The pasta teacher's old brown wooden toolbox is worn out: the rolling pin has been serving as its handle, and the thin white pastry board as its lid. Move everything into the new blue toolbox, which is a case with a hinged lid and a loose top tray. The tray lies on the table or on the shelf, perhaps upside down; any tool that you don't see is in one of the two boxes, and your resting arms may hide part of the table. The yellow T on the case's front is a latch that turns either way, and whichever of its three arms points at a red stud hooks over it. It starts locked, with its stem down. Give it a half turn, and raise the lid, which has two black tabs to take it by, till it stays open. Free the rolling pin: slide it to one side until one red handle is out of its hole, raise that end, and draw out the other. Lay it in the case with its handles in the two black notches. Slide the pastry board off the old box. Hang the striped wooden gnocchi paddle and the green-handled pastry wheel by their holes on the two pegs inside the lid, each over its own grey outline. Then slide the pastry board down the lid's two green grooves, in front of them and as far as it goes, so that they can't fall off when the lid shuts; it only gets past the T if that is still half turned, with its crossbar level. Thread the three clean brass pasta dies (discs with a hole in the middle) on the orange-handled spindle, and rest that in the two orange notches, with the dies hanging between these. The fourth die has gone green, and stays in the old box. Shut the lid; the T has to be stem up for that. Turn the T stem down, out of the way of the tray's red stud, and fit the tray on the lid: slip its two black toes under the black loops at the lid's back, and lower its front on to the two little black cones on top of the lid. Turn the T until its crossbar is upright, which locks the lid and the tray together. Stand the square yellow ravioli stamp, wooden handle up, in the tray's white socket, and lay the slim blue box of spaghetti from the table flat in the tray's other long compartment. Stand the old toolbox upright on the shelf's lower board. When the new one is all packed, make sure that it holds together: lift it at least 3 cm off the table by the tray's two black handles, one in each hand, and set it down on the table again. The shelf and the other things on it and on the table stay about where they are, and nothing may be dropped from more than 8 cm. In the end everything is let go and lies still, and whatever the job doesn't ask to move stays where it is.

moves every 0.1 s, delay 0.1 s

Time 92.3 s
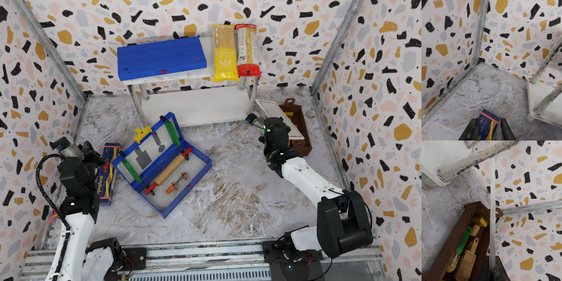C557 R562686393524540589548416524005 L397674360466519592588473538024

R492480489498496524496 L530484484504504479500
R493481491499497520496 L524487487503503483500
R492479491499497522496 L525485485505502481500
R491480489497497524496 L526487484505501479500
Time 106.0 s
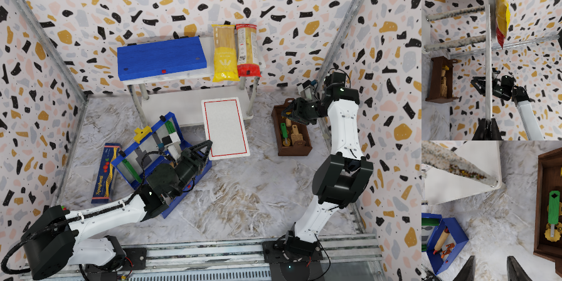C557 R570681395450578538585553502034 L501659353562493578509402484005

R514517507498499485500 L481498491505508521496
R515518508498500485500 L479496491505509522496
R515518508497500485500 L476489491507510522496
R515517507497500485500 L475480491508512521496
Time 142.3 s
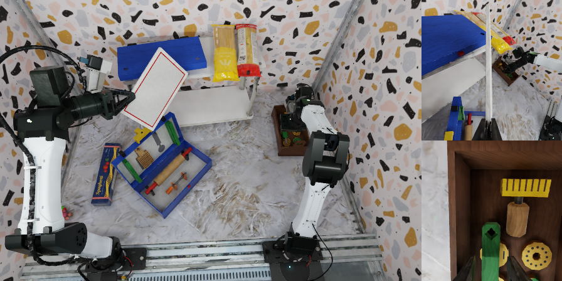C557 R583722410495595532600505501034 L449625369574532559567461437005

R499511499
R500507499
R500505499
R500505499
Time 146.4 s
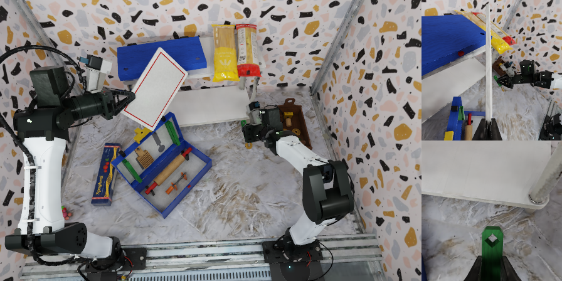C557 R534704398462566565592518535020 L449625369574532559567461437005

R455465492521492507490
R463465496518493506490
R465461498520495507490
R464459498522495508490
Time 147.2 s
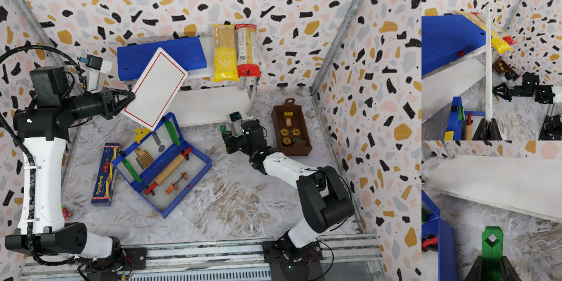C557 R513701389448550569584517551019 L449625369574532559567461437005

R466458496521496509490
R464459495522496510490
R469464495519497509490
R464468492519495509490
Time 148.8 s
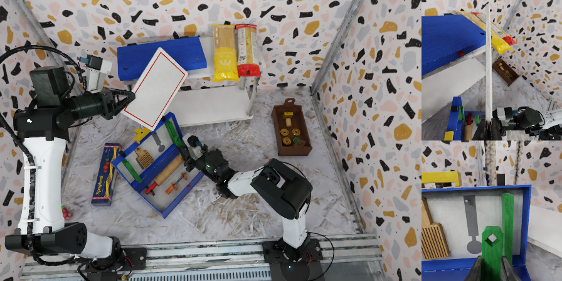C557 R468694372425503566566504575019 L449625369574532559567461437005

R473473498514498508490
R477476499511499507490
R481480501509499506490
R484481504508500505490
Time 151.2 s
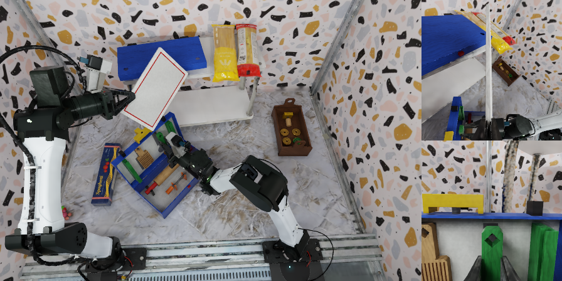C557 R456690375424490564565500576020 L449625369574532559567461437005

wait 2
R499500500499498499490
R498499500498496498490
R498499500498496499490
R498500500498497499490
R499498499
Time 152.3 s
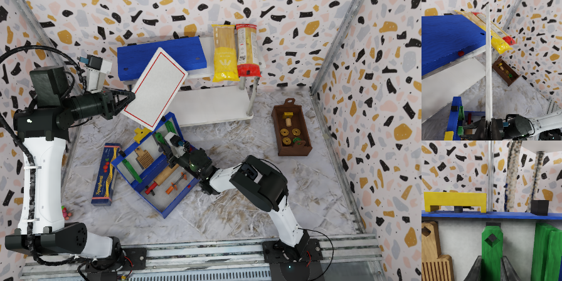C557 R455691375423492563563500578020 L449625369574532559567461437005

R501496500
R501495501
R502493501
R502493501
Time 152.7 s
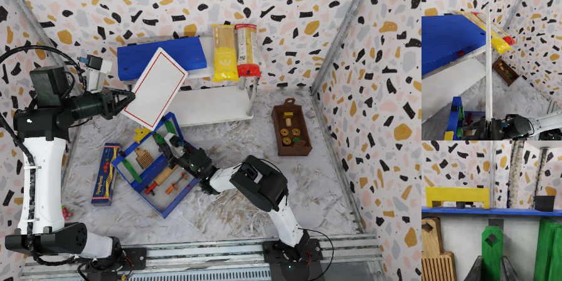C557 R454692375422493562562500578020 L449625369574532559567461437005

R502493501
R501493500
R501494500
R500497500
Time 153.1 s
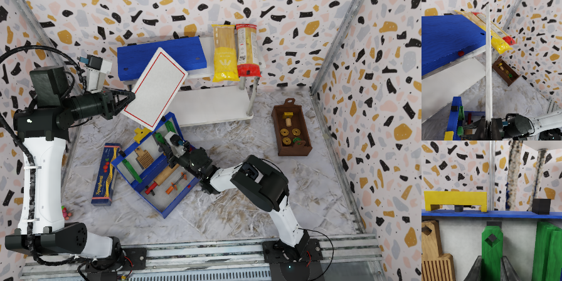C557 R455690375422492562562501578020 L449625369574532559567461437005

hold
hold
hold
R501500501
R501499501
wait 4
R498501502
R496503504500499500490
R494505506
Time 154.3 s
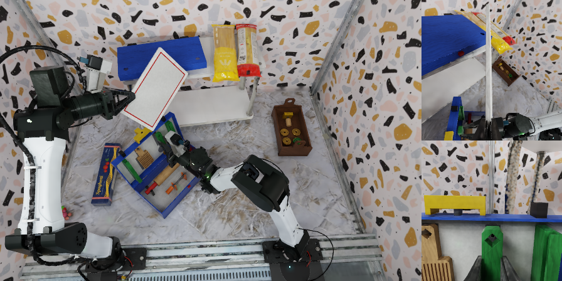C557 R455689375422491562562501578020 L449625369574532559567461437005

R492510507
R494516505498499497490
R493524505497499496490
R492531506496499495490
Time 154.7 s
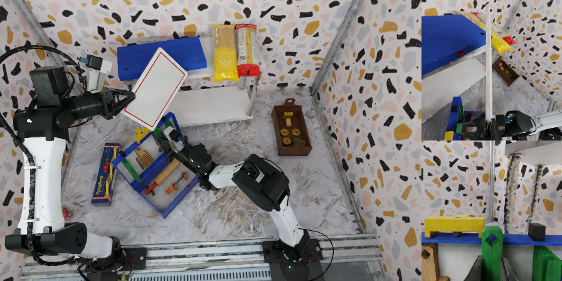C557 R453684377422486561562501579020 L449625369574532559567461437005

R492532506496500495490
R492532506496500495490
R492533506496500495490
R492532506495500495490
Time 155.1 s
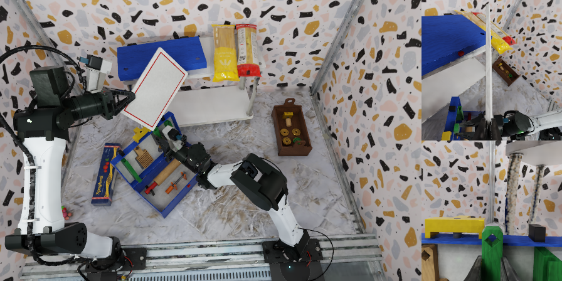C557 R452684378422485561562501579020 L449625369574532559567461437005

R494532504495500495490
R495532503495500494490
R496532503495500494490
R496531503495500494490
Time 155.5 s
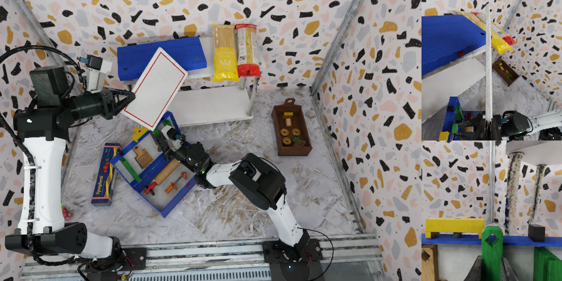C557 R451684379422485561562501579020 L449625369574532559567461437005

R496532502495500494490
R497531502495500494490
R498526501496500495490
R499517500497500496490
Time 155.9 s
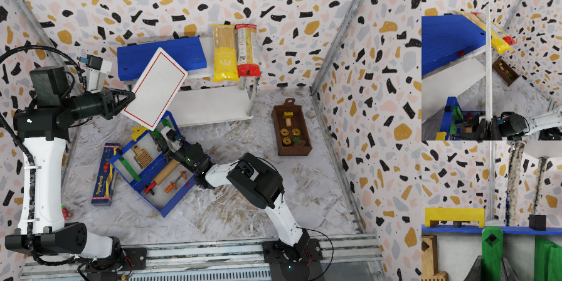C557 R450689379422488561562501579020 L449625369574532559567461437005

R500508499
hold
R501498499
R501498499
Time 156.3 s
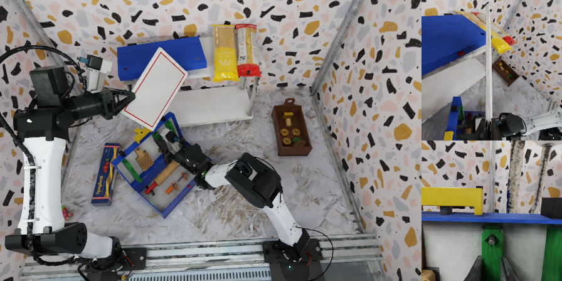C557 R450692379421492561562501579020 L449625369574532559567461437005

R501498499
R501498499
R501498499
R501498499
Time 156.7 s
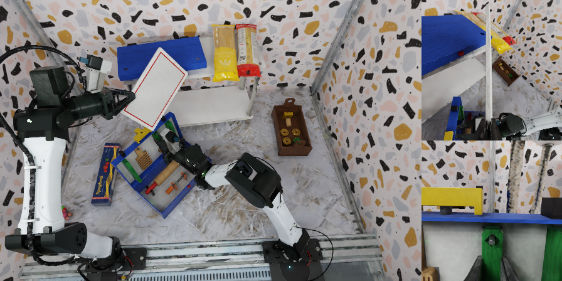C557 R450692379421492561562501579020 L449625369574532559567461437005

R500498499
R500498499
R500498499
R500497500
R500497500
R500497500
R500498499
R500497500
R500498500
R505496496501500501514 L500502499
R510495492502500502514 L500503499499500501496
R515497486501499502512 L496513495497499506496
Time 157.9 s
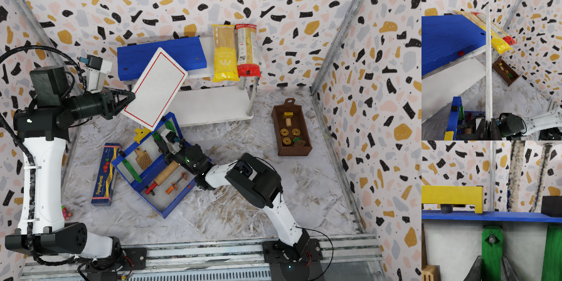C557 R451694379421493561561501579026 L449625369574532558567461437005

R517492484502499503500 L492522491496498511496
R515485481502495503500 L486534485493499518496
R512482480501490502500 L483541480492499522496
R506480485501490502500 L485532482493500518496
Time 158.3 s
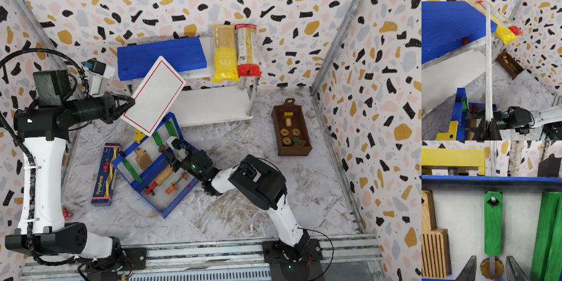C557 R456699373420501560560500580032 L447631367571541557571464439005

R503483489499487500500 L484533481493502520496
R500488491496484497500 L483533479492503522496
R499492492496486497500 L486527483494503518496
R500489494497488498500 L487527485493504517496
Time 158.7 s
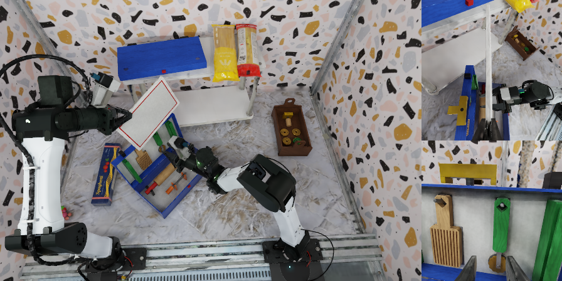C557 R459696371413505549550501587032 L443641361561559553576474441005

R498486496498489499500 L487528487492506516496
R498485498499492501500 L490522491493505512496
R499480502502496503500 L490518496495504508496
R498477504504499505500 L489514500498503505496
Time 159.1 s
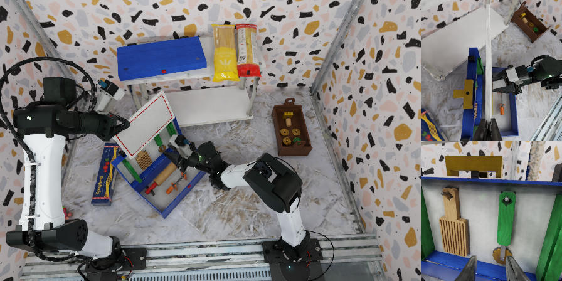C557 R459698369410511543544503590032 L441647359557568547576478439005

R498476504505500506500 L488512503499502504496
R498476504505500506500 L489513504498501502496
R498476504505500506500 L492514504497501501496
R498476504505500506500 L494513503497501501496
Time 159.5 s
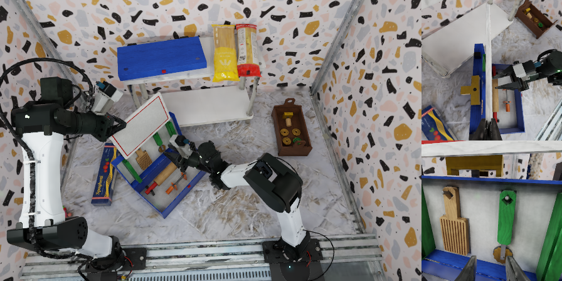C557 R459698369410511543543504590032 L437649360554569547577481439005

R498476504505500506500 L496511503497502500496
R498476504505500506500 L495510503
R498477504504500505500 L494511504
R499481503504500504500 L495511503497501500496
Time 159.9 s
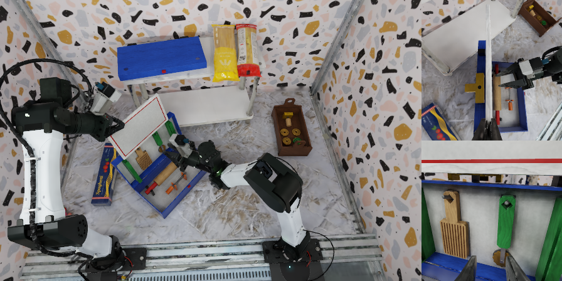C557 R459695370410508543543503590032 L434651362553570547578481440005

R500489502502500503500 L498509501497502499496
R500498500 L500507500498502499496
R500503500 L501506500
R499505499 L502506499498502499496
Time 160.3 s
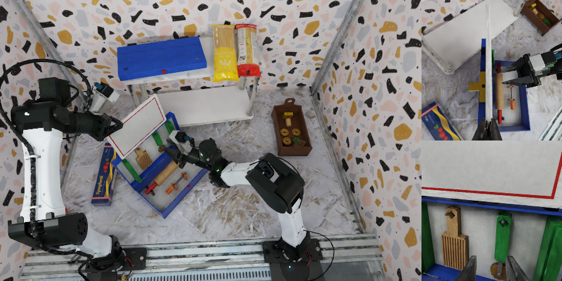C557 R459690370410504543543502590032 L434652362553571547578481440005

R500505500 L502505499498502499496
R500505500 L502505499498502499496
R500505500 L502504499498502499496
R500505500 L502504498
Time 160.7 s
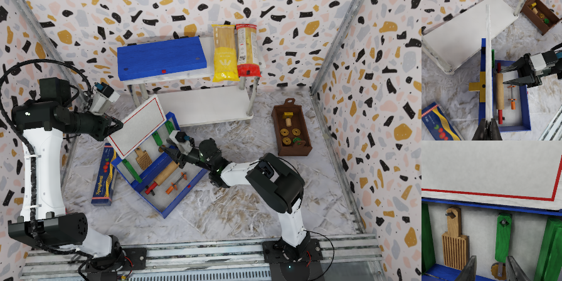C557 R459690370410504543543502590032 L434652363553571546577482440005

R500505500 L501502498
R500505500 L501501497
R500505500 L501501497
R500505500
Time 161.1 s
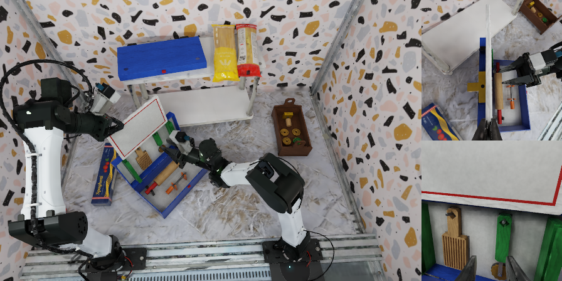C557 R459690370410504543543502590032 L434653362554571545576480439005

R500505500
R500505500
R500505500
R500505500
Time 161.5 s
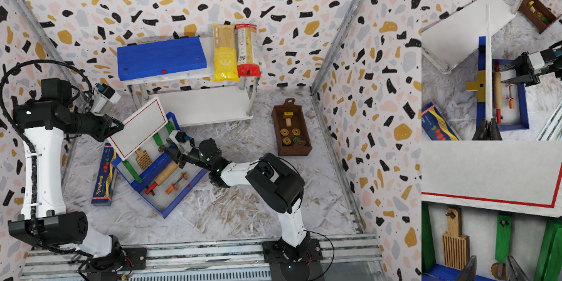C557 R459691370410504543543502590032 L434653362555571544576480439005

R500504500
R500505500
R500504500
R500504500
R500504500
R500503500
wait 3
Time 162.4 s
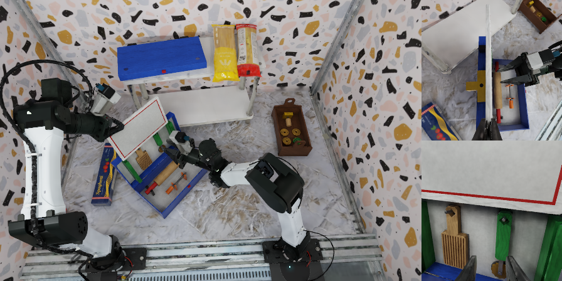C557 R458691370410505543543502590032 L434653362555571544576480439005

hold
L500502501500500499496
L499504502501500498496
L499503502
L500498503503500499496
L501493502504501499496
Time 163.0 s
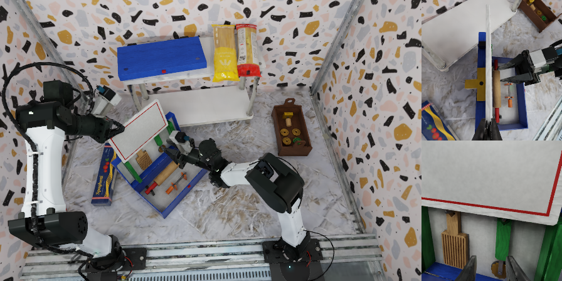C557 R458691370410505543543502590032 L434656362555572543576477440005

L501493502504501499496
L501493501504501500496
L501494501504500500496
L500494501503500500496
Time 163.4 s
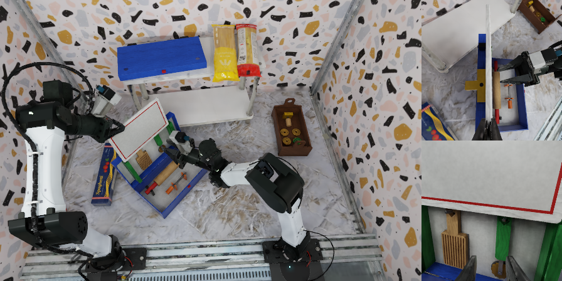C557 R458691370410505543543502590032 L434655363556571543576477439005

L501495500
L501497499
L500498500
L500498500
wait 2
L500502501501500500496
L500504502502500501496
L500505502
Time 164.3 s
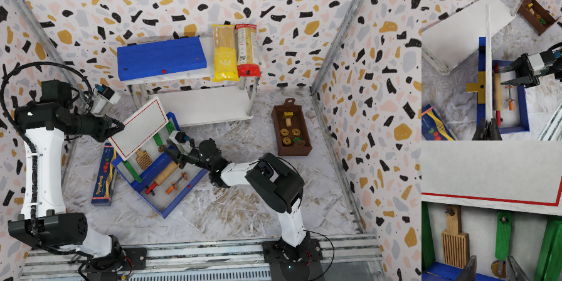C557 R459691370410505543543502590032 L434654363556569545576479439005

L501508501
L500511501
L500512500
L500512501
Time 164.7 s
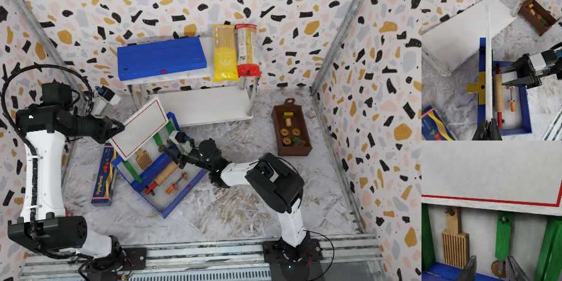C557 R459691370410505543543502590032 L434656362556569546576480438005

L501512501
L501512501
L501514501
L501515501
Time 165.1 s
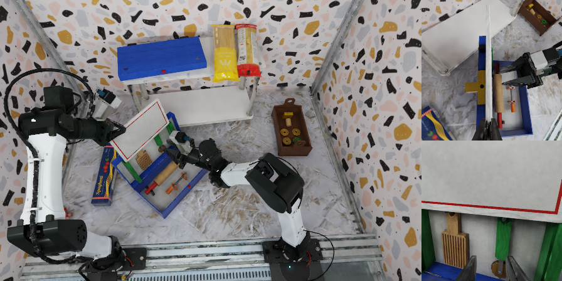C557 R459691370410505543543502590032 L434657362556568547576479438005

L501514501
L501513501
L501514501
L501513501
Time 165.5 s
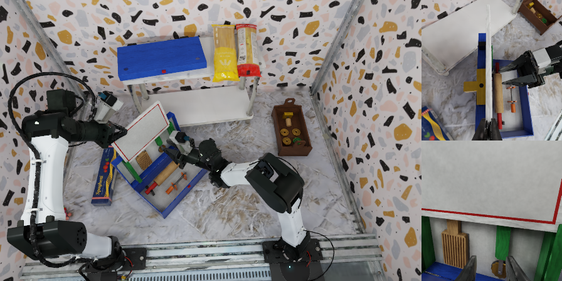C557 R459691370410505543543502590032 L435660362557568547576479438005

L501514501
L501514501
L501513501
L501513501
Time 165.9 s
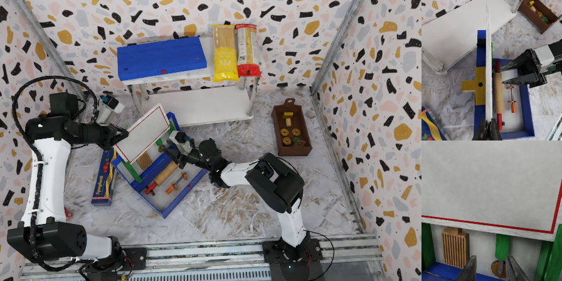C557 R459691370410505543543502590032 L435663362557568546576479438005

L501514501
L501514501
L501515501
L501515501
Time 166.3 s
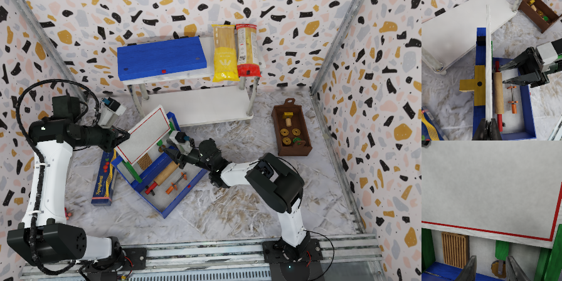C557 R459691370410505543543502590032 L436665361557568547576479438005

L501514500
L501514500
L501515501
L501515501
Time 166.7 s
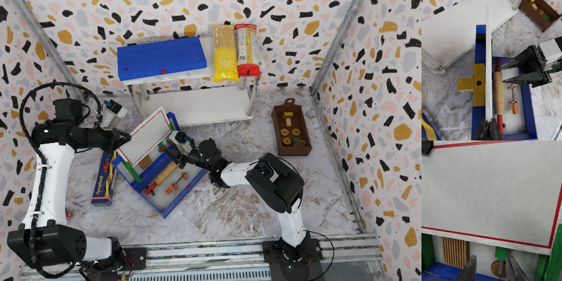C557 R459691370410505543543502590032 L436667361557568547576479438005

L501515501
L501515501
L501514500
L501515500
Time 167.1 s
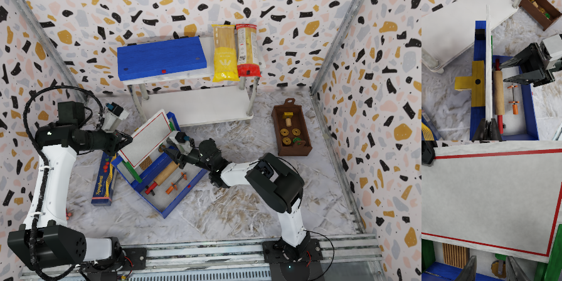C557 R459691370410505543543502590032 L436670361557568547576479438005

L501515501
L501515501
L502515500
L502516500
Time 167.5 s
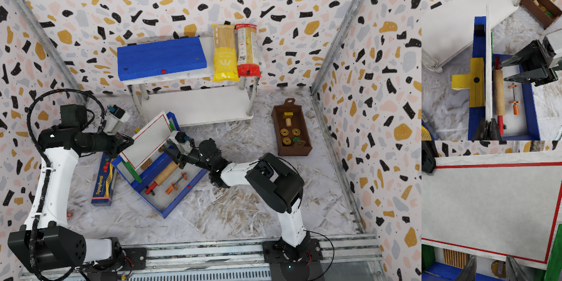C557 R459691370410505543543502590032 L437672360557568547576479438005

L502515500
L502515500
L502515499498500502496
L502516499
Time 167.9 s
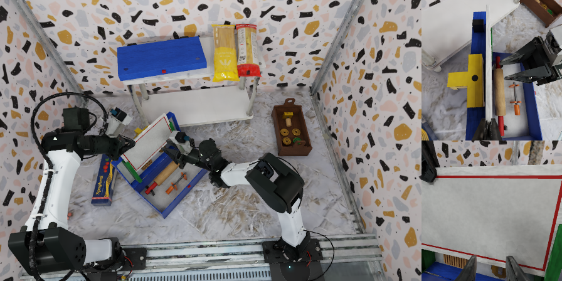C557 R459691370410505543543502590032 L437675360557568547576479438005

L501514499
L500500500500500500496
hold
hold
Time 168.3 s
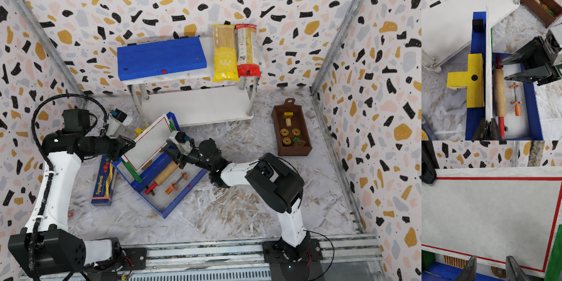C557 R459691370410505543543502590032 L438675360557567548576480438005

hold
L500498498498500501496
L499496497496500501496
L499493496495500501496
L499493497495500501496
L499498499496500501496
L499503499496501501496
